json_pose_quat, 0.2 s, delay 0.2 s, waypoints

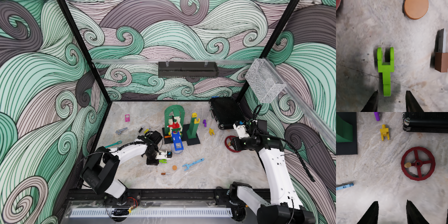R 235 -321 190, 46 7 -88, 14 -99 0, 39. L 193 126 32, -2 -22 -98, -100 1 2, 37. Camera -126 57 887, 64 0 -76, 0 -100 0
{"right": {"position": [0.235, -0.321, 0.190], "rotation": [0.019, -0.968, -0.067, -0.240], "gripper": 0.039}, "left": {"position": [0.193, 0.126, 0.032], "rotation": [0.085, 0.699, -0.706, 0.070], "gripper": 0.037}}

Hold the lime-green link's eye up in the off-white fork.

{"right": {"position": [0.234, -0.321, 0.190], "rotation": [0.016, -0.968, -0.072, -0.241], "gripper": 0.040}, "left": {"position": [0.199, 0.120, 0.020], "rotation": [0.081, 0.704, -0.701, 0.080], "gripper": 0.038}}
